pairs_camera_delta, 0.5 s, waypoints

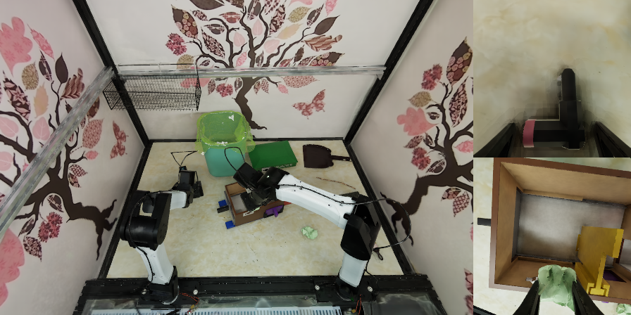R 61 173 823, -12 40 91, 90 -34 27, 34. L -227 154 1016, -15 2 99, 97 -19 15, 81. Camera 889, -1 -64 -76

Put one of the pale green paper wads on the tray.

R: position x=-17 y=-23 z=+9 rotation rx=+3.4 ry=+2.9 rz=+5.4 grip=-34 | L: position x=+0 y=+0 z=+0 rotation rx=+0.1 ry=+0.0 rz=+0.0 grip=+1
